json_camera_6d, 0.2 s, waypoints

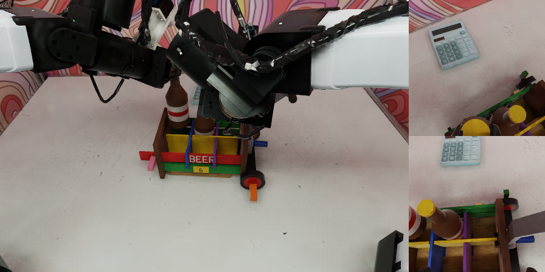R 54 -56 489, 5 -3 100, 99 15 -4, 68. L -66 -132 531, 49 -6 87, 82 37 -43, 20. Camera 495, -3 -74 -68
{"right": {"position": [0.054, -0.056, 0.489], "rotation": [0.153, -0.987, -0.040, 0.987, 0.155, -0.040], "gripper": 0.068}, "left": {"position": [-0.066, -0.132, 0.531], "rotation": [0.296, -0.927, -0.229, 0.821, 0.370, -0.435], "gripper": 0.020}}

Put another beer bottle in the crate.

{"right": {"position": [0.054, -0.056, 0.489], "rotation": [0.153, -0.987, -0.040, 0.987, 0.154, -0.041], "gripper": 0.069}, "left": {"position": [-0.068, -0.128, 0.537], "rotation": [0.299, -0.927, -0.228, 0.820, 0.371, -0.435], "gripper": 0.000}}
